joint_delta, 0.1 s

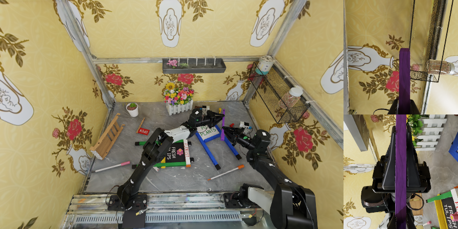R joints -12 61 23 31 -53 84, 312 -226 229, 72 68 -9, -8 -5 -100, 11. L joints -47 139 105 39 31 -98, 407 -237 222, 23 -97 3, 8 5 100, 15. Camera -140 64 889, 65 0 -76, -1 -100 -1

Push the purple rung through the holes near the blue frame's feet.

R500500500499500500489 L500500500500500501485
